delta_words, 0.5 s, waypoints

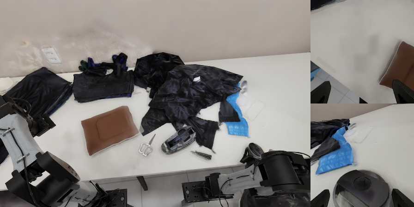R 466 802 255, 28 26 93, 92 21 -33, 91. L -494 625 291, -23 95 22, 69 0 72, 89. Camera 837, -2 82 57, 100 3 0

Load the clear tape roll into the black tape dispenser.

R right 5 down 8 away 11 tipnear 1 cw 1 tipleft 1 open 1 L open 1
